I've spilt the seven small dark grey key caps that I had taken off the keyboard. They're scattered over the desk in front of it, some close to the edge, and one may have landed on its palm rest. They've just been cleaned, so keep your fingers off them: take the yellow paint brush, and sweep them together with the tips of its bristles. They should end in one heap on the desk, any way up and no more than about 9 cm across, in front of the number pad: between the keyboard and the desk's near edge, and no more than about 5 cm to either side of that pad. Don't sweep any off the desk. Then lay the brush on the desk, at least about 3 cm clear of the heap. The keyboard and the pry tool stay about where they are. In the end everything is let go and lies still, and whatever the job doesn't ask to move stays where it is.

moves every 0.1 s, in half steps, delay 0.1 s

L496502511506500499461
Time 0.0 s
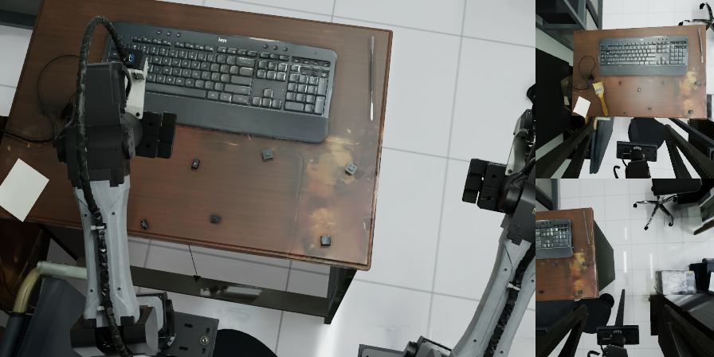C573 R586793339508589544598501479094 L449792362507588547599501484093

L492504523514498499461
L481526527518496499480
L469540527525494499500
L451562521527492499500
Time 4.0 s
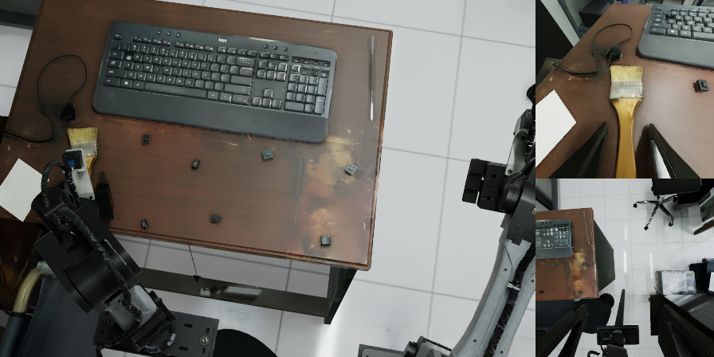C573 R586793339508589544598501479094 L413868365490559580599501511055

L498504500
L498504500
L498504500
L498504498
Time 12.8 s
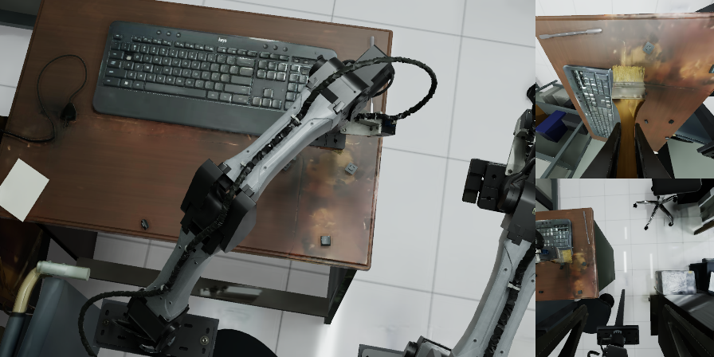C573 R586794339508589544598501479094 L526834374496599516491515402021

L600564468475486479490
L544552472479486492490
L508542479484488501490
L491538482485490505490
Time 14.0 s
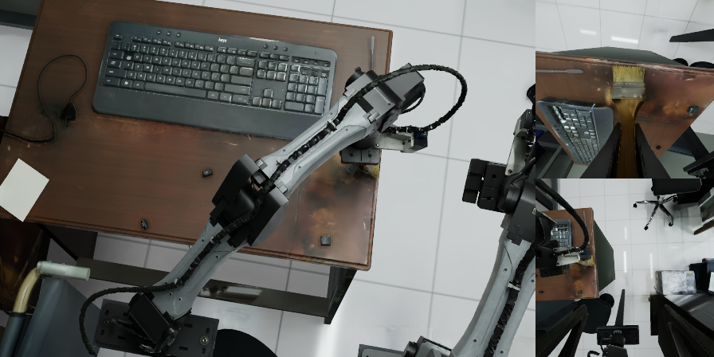C573 R586794339508589544598501479094 L535849369496600503496503400021

L498504491494496499490
L499502494
L499502496
hold
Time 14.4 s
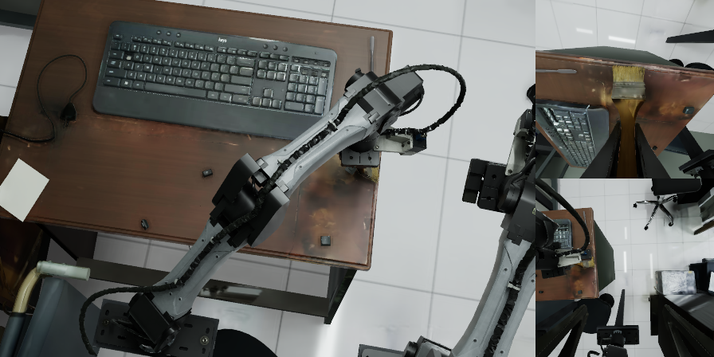C573 R586794339508589544598501479094 L535850368496600500498500400021

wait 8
L495486507502502498490
L490474510505502497490
L471476515507506495490
L451478521509510494490
L426476525509514494490
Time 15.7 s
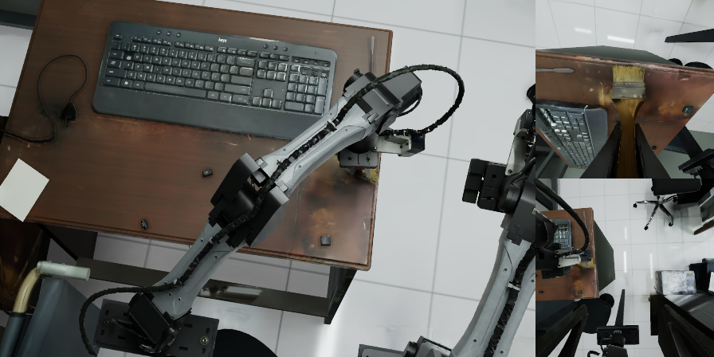C573 R586794339508589544598501479094 L532850367496600499497499400021

L417478531509518494490
L418480534511516494490
L419482530511514494490
L420482526509510494490
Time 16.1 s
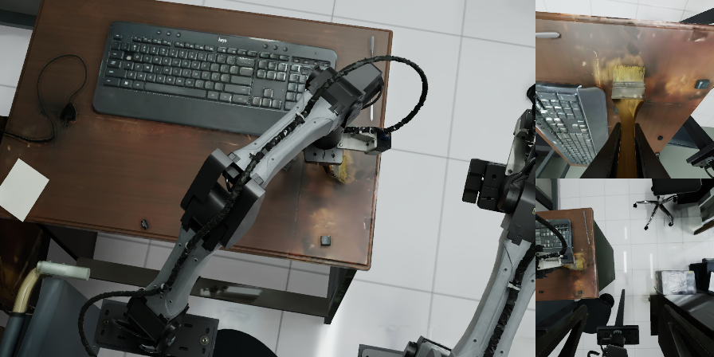C573 R586794339508589544598501479094 L517850369495600498493498400021

L418482525509510496490
L427482521508508500490
L435484512506508501490
L462464509512508502490
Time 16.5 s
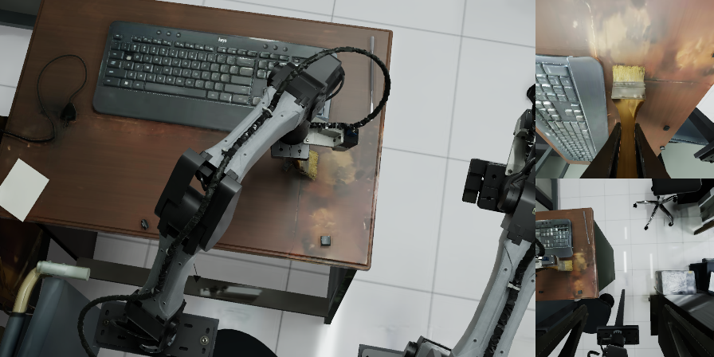C573 R586794339508589544598501479094 L504849371495600498493497400021

L480442508518508501490
L471436515524504504490
L452440519525500507490
L399452516523494517490
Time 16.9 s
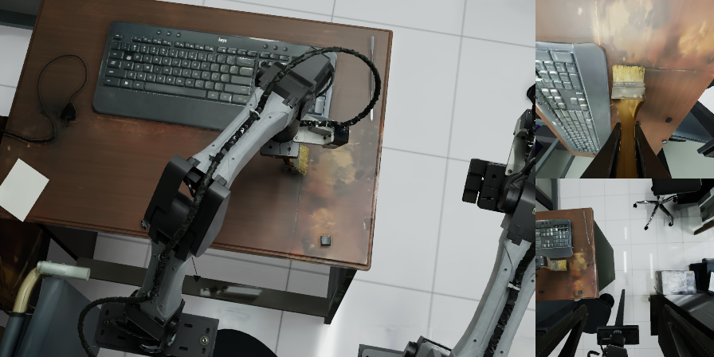C573 R586794339508589544598501479094 L501843372495600505491504400021

L352466509520488524490
L321474497518482532490
L319472488518482534490
L333474471516486534490
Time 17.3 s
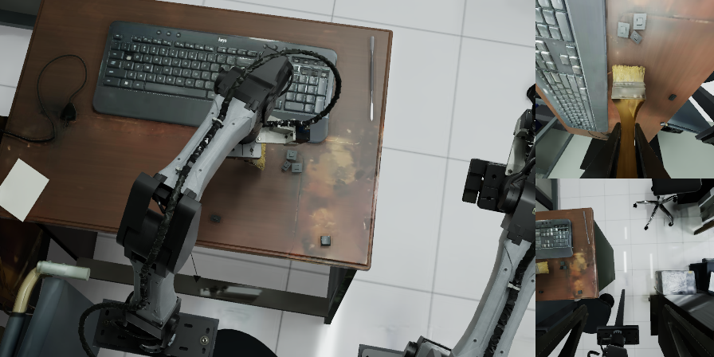C573 R586794339508589544598501479094 L476840369482598508502508400021

L339476460514488533490
L372500458501492529490
L403522463489494526490
L457538492480500519490
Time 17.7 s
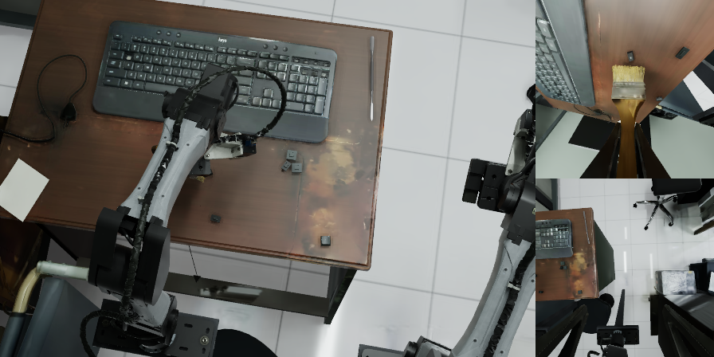C573 R586794339508589544598501479094 L457839362471595507509510401021

L492544511477504512490
L507538526482504509490
L510520532493504507490
L505502525
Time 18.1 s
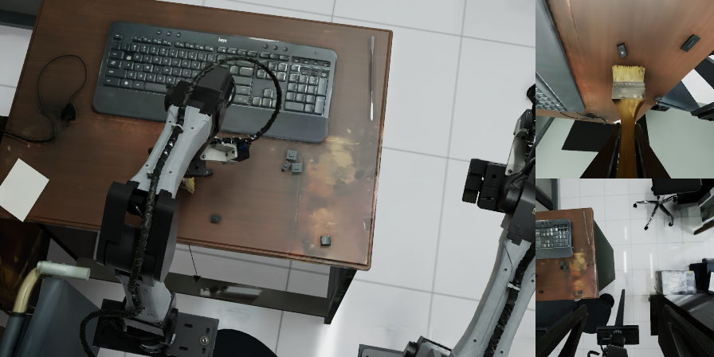C573 R586794339508589544598501479094 L455847363465594495509499400021

L501496514
L499496508
L499496506
L499496506
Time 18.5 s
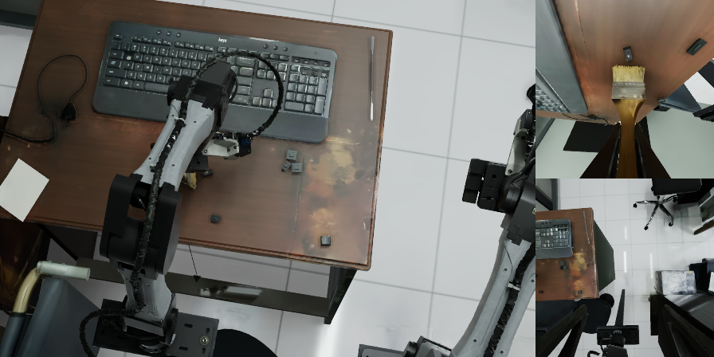C573 R586794339508589544598501479094 L455847364466594496509499400021

L499496506
L497496504
L496498501
L496498499
hold
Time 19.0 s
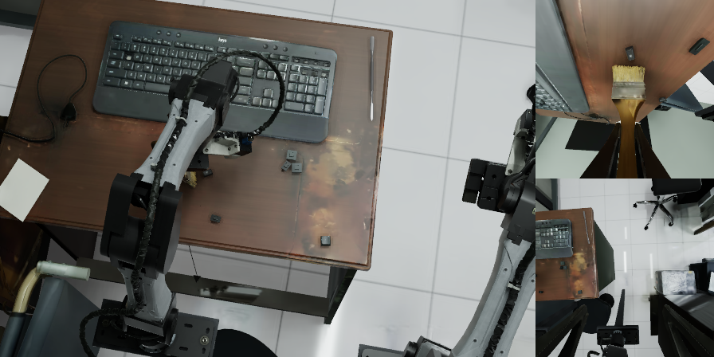C573 R586794339508589544598501479094 L455846365464593497509500400021

hold
hold
hold
L509502496496500499490
L518502489494500501490
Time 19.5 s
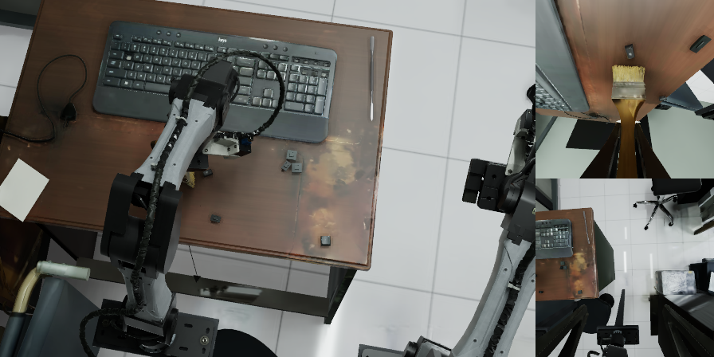C573 R586794339508589544598501479094 L455846365464593496508499400021

L543504490492500500490
L561504491492496500490
L574502496494494499490
L580502495496490499490
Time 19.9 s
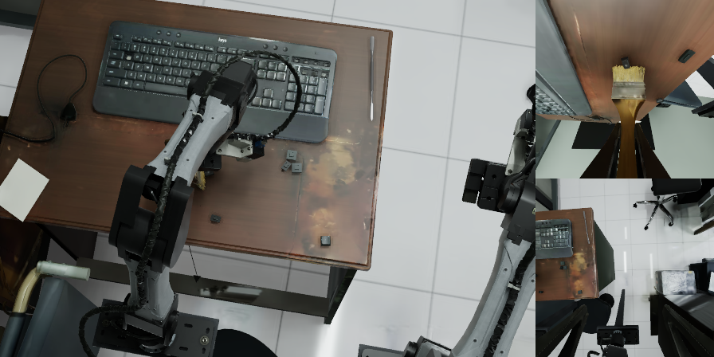C573 R586794339508589544598501479094 L464847366461592495504496400021

L581500493498490498490
L581500491496488497490
L581502491496488497490
L583502493496486497490
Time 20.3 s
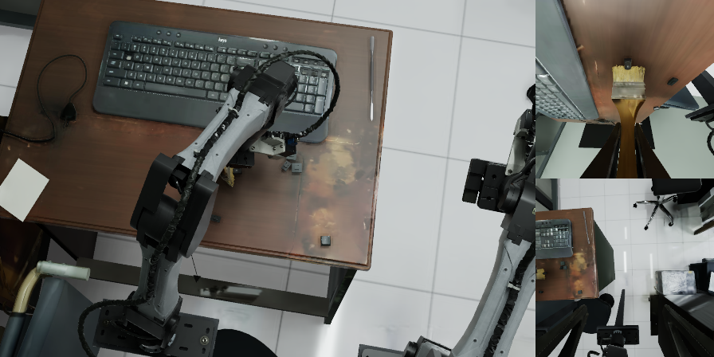C573 R586794339508589544598501479094 L476846367461592496503497400021

L581504493497488495490
L576504494497488493490
L564506498500488492490
L552506504501488492490
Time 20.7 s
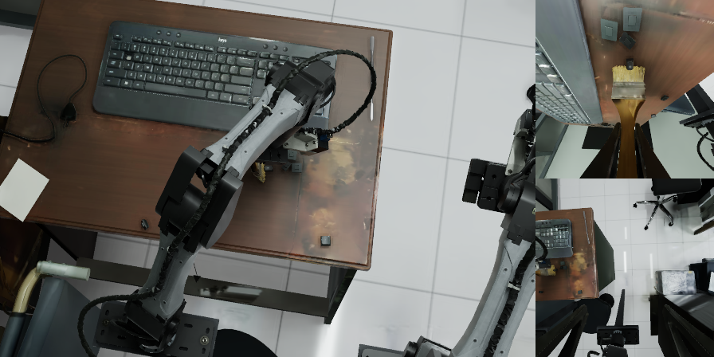C573 R586794339508589544598501479094 L490847369463593497504499400021

L529486506508490489490
L513462507515492485490
L491444504519492483490
L477426506522492480490
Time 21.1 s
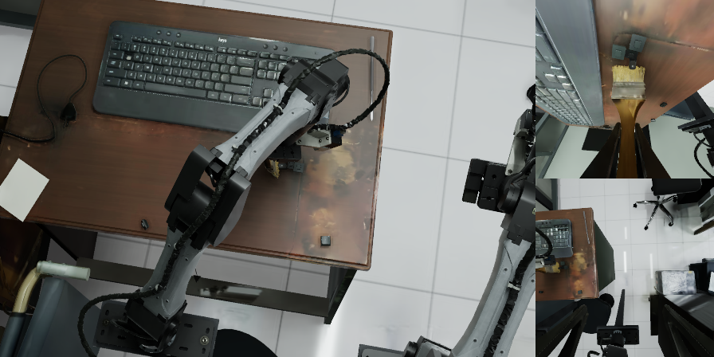C573 R586794339508589544598501479094 L495845370466594501505503400021

L436436502517492485490
L404460502512490492490
L363484491502490498490
L348494484500492502490
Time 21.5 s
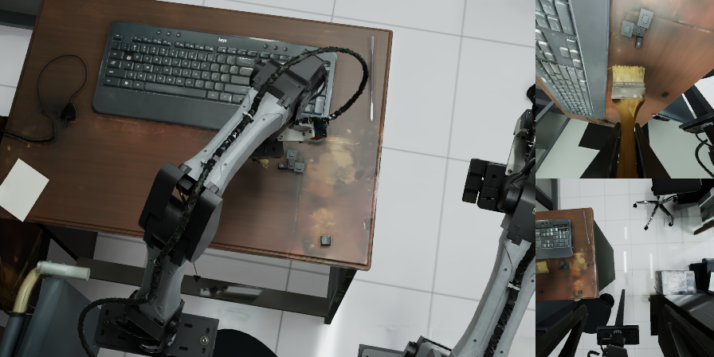C573 R586794339508589544598501479094 L482838369470595504511507401021

L343492467502494500490
L346488455506496501490
L353488436510498500490
L359488425512500500490
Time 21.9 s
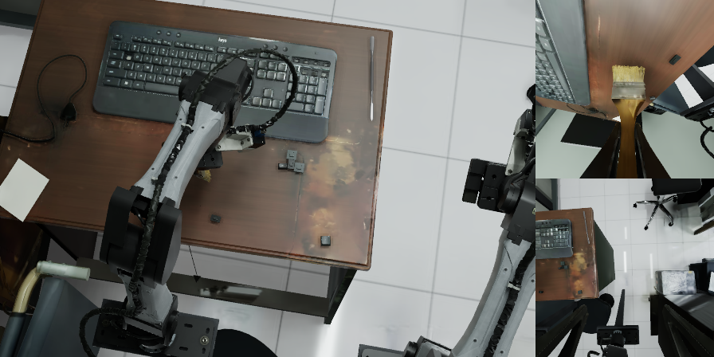C573 R586794339508589544598501479094 L459837362468595499517505402021

L371492409518500501490
L379492398524498504490
L401496396529498507490
L417498401535498511490
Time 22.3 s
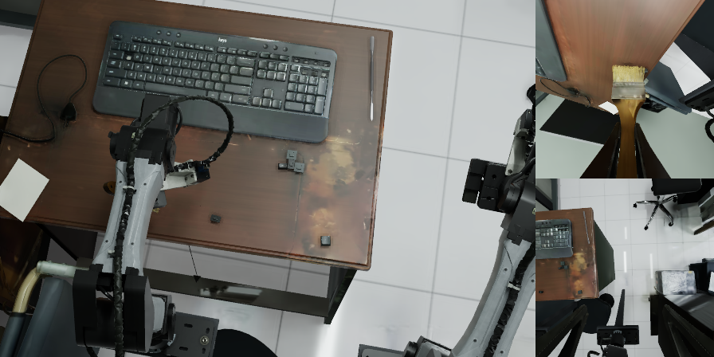C573 R586794339508589544598501479094 L435835341467594506523514404021

L446522429515502507490
L466546453493502503490
L486558501474504499490
L496562532466504496490
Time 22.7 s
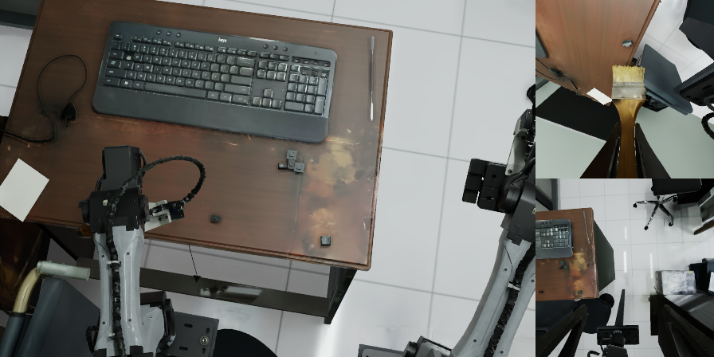C573 R586794339508589544598501479094 L428839330464593505523514404021

L499546540474502495490
L499526538486500497490
L499504528
L501498518506498499490
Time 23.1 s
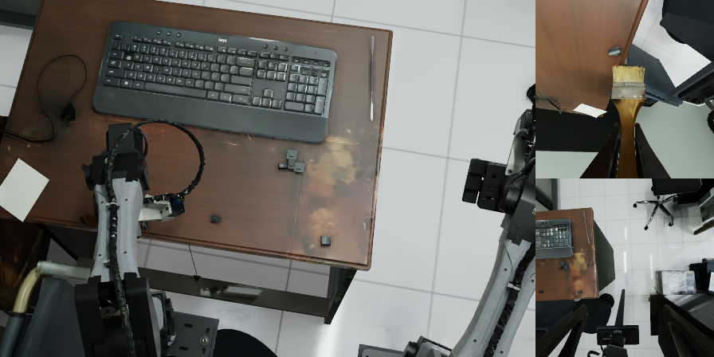C573 R586794339508589544598501479094 L428846334466593489522497403021

L502498511506498499490
L502498509506498499490
L500498508506500499490
L500500508506500499490
L500500508506498499490
L501500506
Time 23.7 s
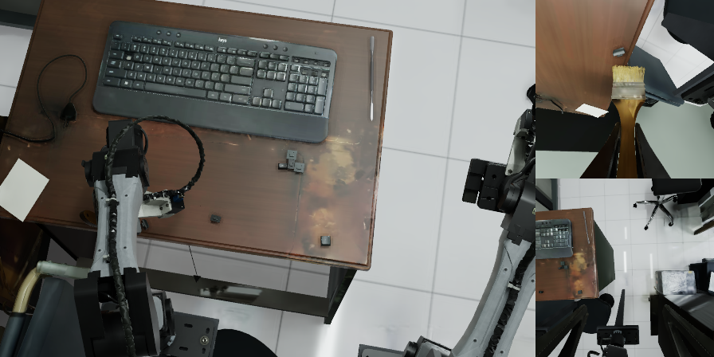C573 R586794339508589544598501479094 L428846335466594490522498403021

hold
hold
hold
hold
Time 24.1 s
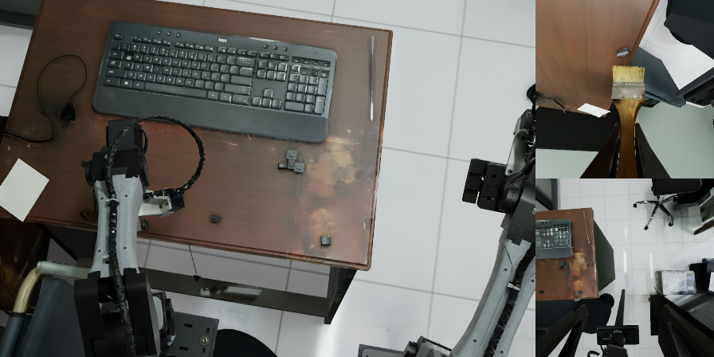C573 R586794339508589544598501479094 L428846336466594492522499402021

hold
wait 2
L513504494496500499490
L526506491490500498490
L550506493488500498490
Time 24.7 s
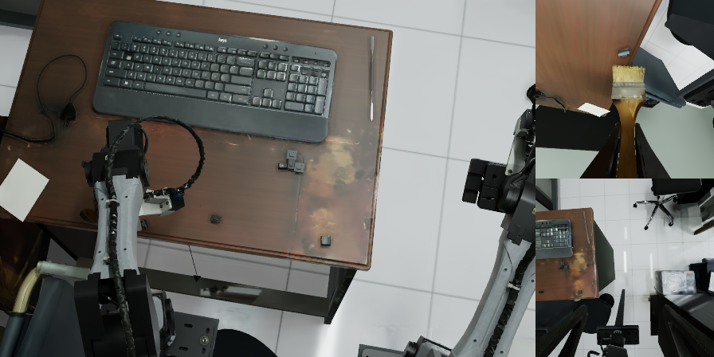C573 R586794339508589544598501479094 L429846336466594492522500402021

L568508496486498497490
L580504505490496498490
L586502510494492499490
L588502510496490499490
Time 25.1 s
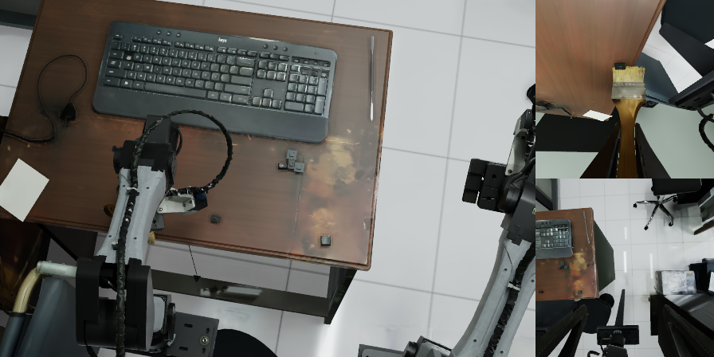C573 R586794339508589544598501479094 L439847338466593491518497402021

L588502508494488501490
L588500506494488501490
L587500504492488500490
L582500495492472500490
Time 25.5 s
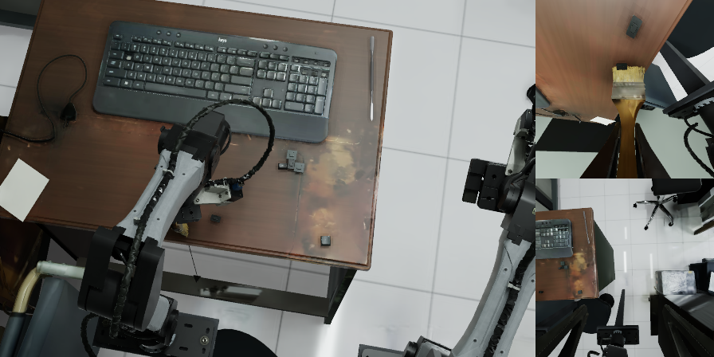C573 R586794339508589544598501479094 L456847342466594491519497402021

L579500488489456502490
L572500487491436504490
L565498488493424507490
L559498501494436509490
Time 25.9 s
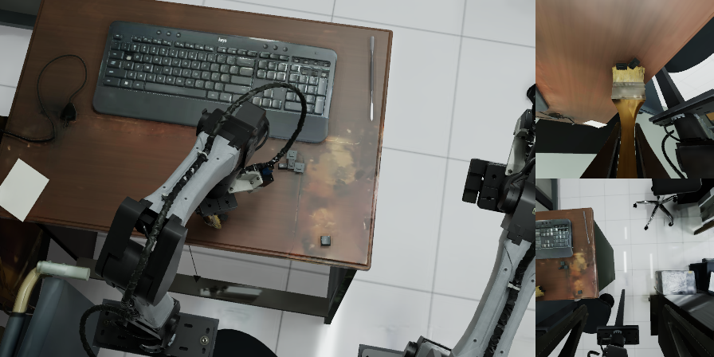C573 R586794339508589544598501479094 L469847344470594484541497409021

L557498513494454511490
L557502521494472509490
L554504524492484509490
L554504524493490505490
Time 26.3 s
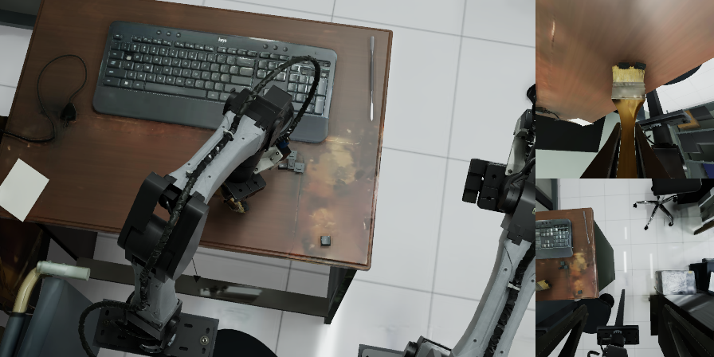C573 R586794339508589544598501479094 L479847350472594480556500417021

L554506526493494503490
L552508524496498499490
L550510524496498497490
L547510521496498497490
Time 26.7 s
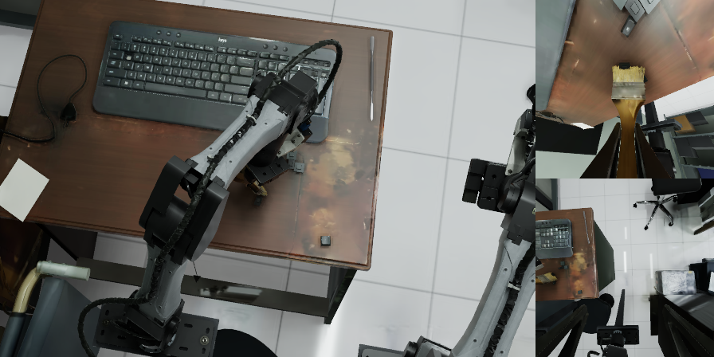C573 R586794339508589544598501479094 L489847357474595483558501418021

L547510521496500497490
L545514523496500497490
L542516524498500498490
L530496514505500493490
